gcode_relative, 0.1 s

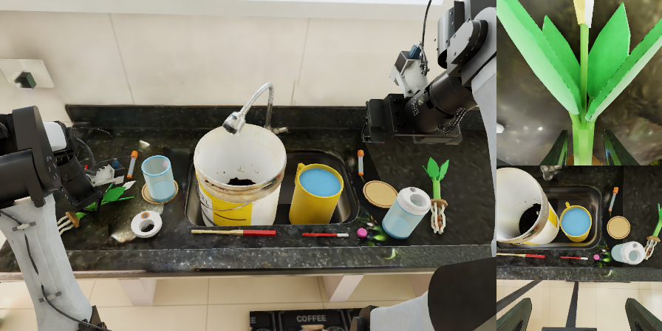R 276 -274 369, 47 2 -88, -1 -100 -2, 92. L 386 376 28, 2 -4 -100, -73 -69 1, 36. Camera -120 6 702, 70 -6 -71, -4 -100 4

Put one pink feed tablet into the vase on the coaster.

T2 G91 G1 X0.0 Y0.0 Z0.0 A0.0 B0.0 C0.0 S35.6
